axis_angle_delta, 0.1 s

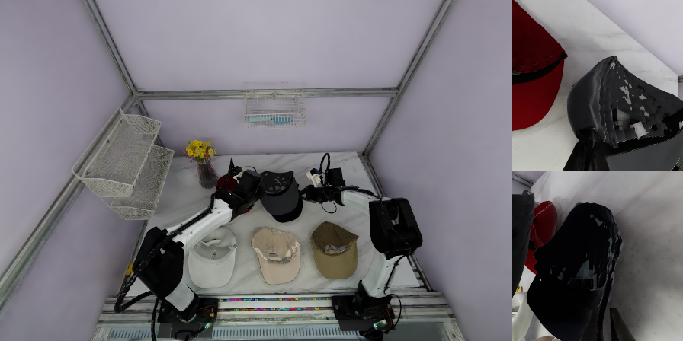R 425 -137 73, 35 71 -61, 20 -69 -69, 9. L 390 58 175, 69 -27 -67, 23 -80 55, 9. Camera -92 58 883, 64 0 -77, -1 -100 -1

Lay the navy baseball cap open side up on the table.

right position: -0.2 0.1 -0.1; rotation: 0.75 0.57 0.32 0.5; gripper: 0.0
left position: 0.0 0.0 0.0; rotation: 0.22 0.67 0.71 0.1; gripper: 0.0
